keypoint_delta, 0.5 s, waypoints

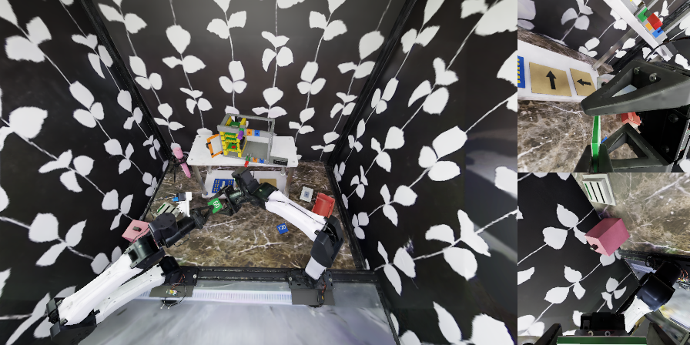R -162 635 352, -85 52 -1, 43 69 -58, 65. L -184 627 331, 62 21 75, 65 -69 -34, 3. Camera 908, 2 77 64, 100 -2 0

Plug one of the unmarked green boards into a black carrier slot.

R535470488524533504489482554 L479511494512530479517523477
